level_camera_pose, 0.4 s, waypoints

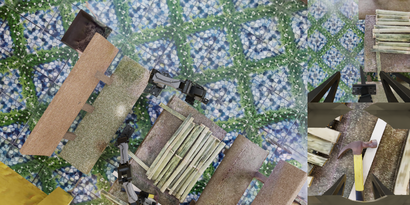R -87 1947 -743, 41 90 -13, -26 -2 -96, 61. L 265 1710 37, 38 88 -27, -56 -1 -83, 92. Camera 2012, -2 100 0, 100 2 0
R478987064541590487474498404061 L566928259538588473444499417092

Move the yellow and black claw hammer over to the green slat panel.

R481993063542590486474497403059
